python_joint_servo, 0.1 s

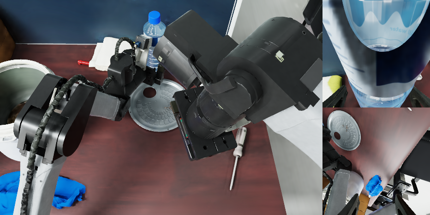R joints 46 89 107 -93 0 117, 201 -47 280, 18 19 -97, -92 -30 -23, 52. L joints -20 139 78 50 8 1, 582 23 60, 87 -47 -18, -47 -88 0, 93. Camera -5 2 700, 53 -1 -85, 0 -100 1
right.servo_j([0.808, 1.553, 1.874, -1.627, -0.002, 2.049])
right.gripper.move(0.052)
left.servo_j([-0.347, 2.424, 1.364, 0.874, 0.145, 0.022])
left.gripper.move(0.093)

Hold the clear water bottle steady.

left.servo_j([-0.334, 2.265, 1.193, 0.864, 0.123, 0.013])
